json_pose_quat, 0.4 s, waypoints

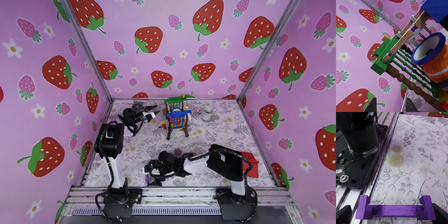R 92 174 53, -19 84 -51, 98 22 0, 94. L 453 131 220, 44 -89 10, -50 -34 -79, 34. Camera -124 55 882, 64 0 -77, 0 -100 -1
{"right": {"position": [0.092, 0.174, 0.053], "rotation": [0.389, -0.542, -0.677, -0.310], "gripper": 0.094}, "left": {"position": [0.453, 0.131, 0.220], "rotation": [0.069, 0.352, -0.569, 0.740], "gripper": 0.034}}

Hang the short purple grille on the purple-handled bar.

{"right": {"position": [0.096, 0.176, 0.054], "rotation": [0.385, -0.550, -0.670, -0.316]}}
